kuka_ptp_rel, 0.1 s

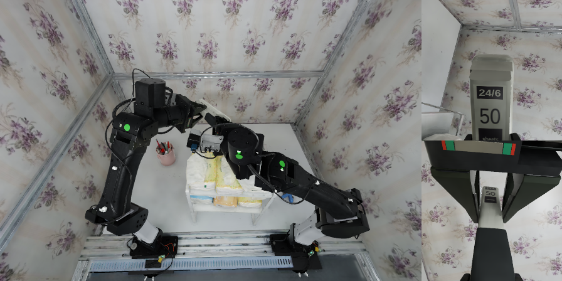R joints 72 92 115 -31 52 -68, 249 40 506, 94 32 -8, 16 -23 96, 29. L joints -24 92 134 -65 26 -79, 309 88 505, 59 -73 -34, 20 -28 94, 25. Camera -131 69 876, 64 -2 -77, -2 -100 1

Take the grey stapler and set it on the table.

R: PTP_REL {A1 0.01, A2 -0.10, A3 -0.35, A4 -0.07, A5 -0.28, A6 0.00}
R: GRIP(0.0)
L: PTP_REL {A1 0.02, A2 -0.22, A3 -0.49, A4 1.10, A5 0.09, A6 -0.14}
L: GRIP(57.7)
